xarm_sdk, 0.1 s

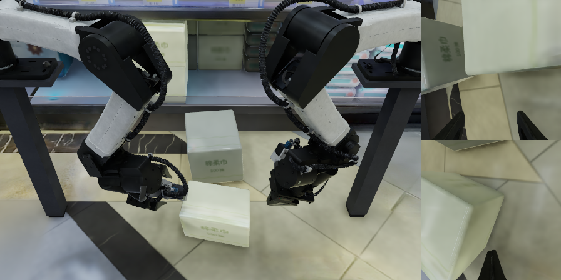R -62 -150 -300, 23 45 -86, 16 -89 -43, 0. L -17 106 -308, 47 -52 -72, -74 21 -63, 60. Camera -631 9 361, 77 -2 -64, -1 -100 1
right.set_servo_cartesian([-62.0, -149.8, -299.7, -153.7, -15.9, 2.3])
right.set_gripper_position(0)
left.set_servo_cartesian([-16.9, 105.8, -308.4, -138.5, -16.7, -119.8])
left.set_gripper_position(541)

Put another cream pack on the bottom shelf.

right.set_servo_cartesian([-60.9, -143.4, -343.5, -151.8, -13.6, -0.1])
left.set_servo_cartesian([-22.6, 94.5, -342.5, -138.6, -17.0, -120.2])
left.set_gripper_position(540)
